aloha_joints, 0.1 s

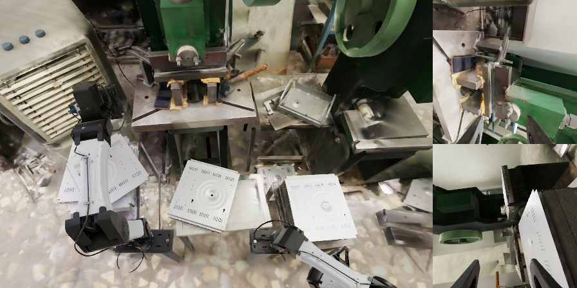R joints -129 163 38 70 -85 42, -15 -539 -113, 74 -66 -7, 2 13 -99, 56. L joints 14 77 82 -29 7 -90, 413 329 361, 91 9 -40, 39 9 92, 47. Camera -136 -17 966, 51 0 -86, 1 -100 0
[0.240, 1.339, 1.425, -0.501, 0.130, -1.578, 0.49, -2.244, 2.845, 0.671, 1.216, -1.480, 0.726, 0.59]

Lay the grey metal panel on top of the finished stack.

[0.240, 1.339, 1.425, -0.501, 0.130, -1.578, 0.50, -2.242, 2.809, 0.679, 1.251, -1.500, 0.703, 0.60]
